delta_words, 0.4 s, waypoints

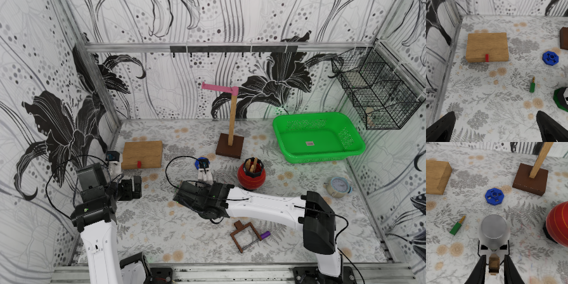R -28 746 409, -5 65 76, 100 -1 8, 22. L -292 678 386, 0 67 74, 100 0 0, 91. Camera 919, 0 78 63, 100 0 0

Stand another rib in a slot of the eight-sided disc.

R right 26 up 29 near 27 cw 5 open 1 L right 0 tipaway 0 close 1
